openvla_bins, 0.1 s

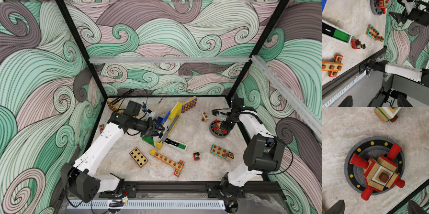R 434 117 878, 3 39 92, 56 -77 30, 75. L -5 129 677, 86 33 40, 52 -60 -61, 52. Camera 876, -1 -65 -76

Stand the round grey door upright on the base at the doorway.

125 126 128 124 127 114 199 128 128 128 128 128 128 141
